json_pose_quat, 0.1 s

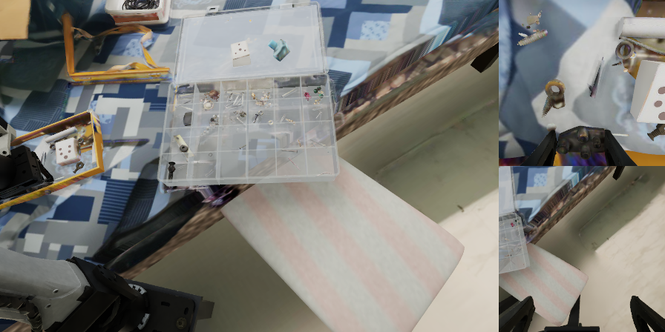R 278 -273 325, 47 0 -88, -1 -100 -1, 93. L 171 495 24, 14 9 -99, 58 -82 0, 48. Camera 54 -6 559, 37 17 -91, 20 -97 -10
{"right": {"position": [0.278, -0.273, 0.325], "rotation": [0.003, -0.970, 0.004, -0.243], "gripper": 0.093}, "left": {"position": [0.171, 0.495, 0.024], "rotation": [0.024, -0.950, -0.301, -0.082], "gripper": 0.048}}

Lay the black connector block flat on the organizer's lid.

{"left": {"position": [0.170, 0.493, 0.022], "rotation": [0.023, -0.950, -0.302, -0.078], "gripper": 0.039}}
